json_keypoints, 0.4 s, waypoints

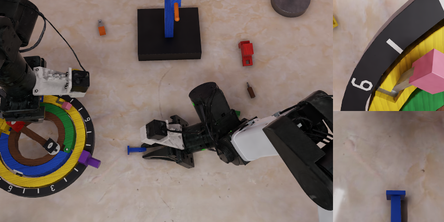R 247 35 14, -10 88 -47, 99 11 -2, 22. L 302 245 144, 2 -3 -100, -100 -8 -2, 61. Camera -6 -1 845, 39 0 -92, 0 -100 0
{"right": {"points": [259.9, -70.5, 70.2, 226.3, 32.6, 14.7, 268.2, 37.2, 13.9]}, "left": {"points": [299.5, 248.5, 264.4, 261.7, 242.0, 143.7, 342.8, 248.8, 145.3]}}

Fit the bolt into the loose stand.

{"right": {"points": [262.1, -61.5, 69.5, 232.1, 42.2, 13.0, 274.2, 45.8, 13.0]}, "left": {"points": [299.5, 248.4, 264.5, 266.8, 242.1, 143.9, 337.5, 248.1, 145.3]}}
